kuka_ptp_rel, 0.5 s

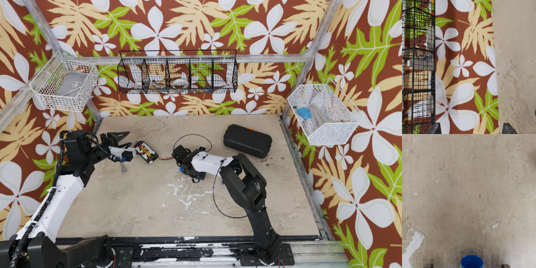R joints 44 120 84 -42 22 62, 354 -48 16, 38 -13 -92, -35 -94 -1, 49. L joints 6 67 52 -8 39 96, 368 229 269, 76 -57 -31, -34 6 -94, 44. Camera -124 -64 874, 65 0 -76, -2 -100 -1

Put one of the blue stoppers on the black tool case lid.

R: PTP_REL {A1 0.02, A2 -0.28, A3 -0.62, A4 0.62, A5 -0.29, A6 -0.10}
R: GRIP(0.0)
L: GRIP(44.2)
